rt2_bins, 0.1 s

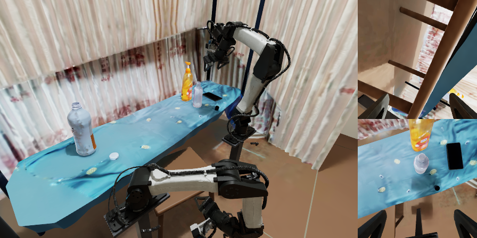R 272 -361 752, 49 -9 -87, -19 -98 0, 93. L -74 64 290, 93 -7 -36, 36 26 89, 84. Camera -357 444 1017, 64 -57 -52, -66 -75 0

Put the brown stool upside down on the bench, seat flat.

0 128 128 128 128 128 128 1 129 128 127 134 123 124 28
